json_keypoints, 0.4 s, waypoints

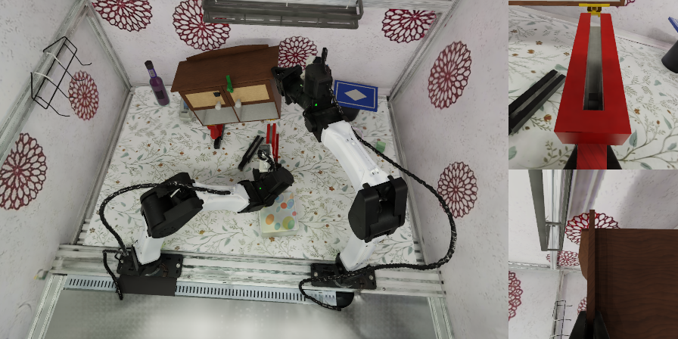R 506 -56 350, 79 59 -17, -1 -26 -96, 6. L 347 -68 100, 91 -13 -41, -2 -97 25, 14. Camera -122 -21 935, 46 1 -89, 5 -100 1
{"right": {"points": [410.5, -126.1, 370.5, 505.8, -52.4, 362.5, 505.5, -59.3, 337.6]}, "left": {"points": [237.9, -53.3, 148.4, 346.2, -84.8, 104.0, 346.9, -52.1, 95.4]}}

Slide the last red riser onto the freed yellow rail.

{"right": {"points": [410.7, -126.3, 370.8, 505.7, -53.2, 359.7, 505.4, -58.5, 340.4]}, "left": {"points": [251.0, -57.8, 146.8, 359.8, -81.2, 100.8, 359.9, -61.9, 95.6]}}
